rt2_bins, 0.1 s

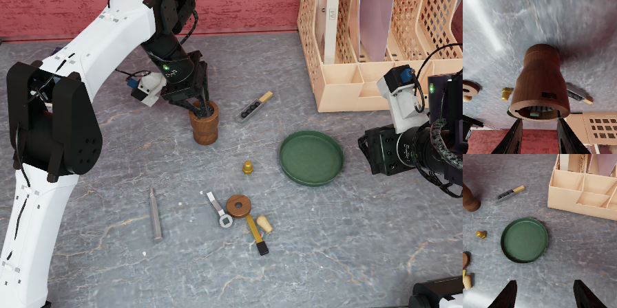R 266 -257 174, 67 18 -72, 25 -97 0, 56. L 420 33 102, -10 -41 -91, 99 -15 -4, 37. Camera -117 4 714, 56 -3 -83, -5 -100 0

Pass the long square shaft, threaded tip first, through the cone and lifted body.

0 128 128 128 128 128 128 99 128 128 128 128 128 128 132
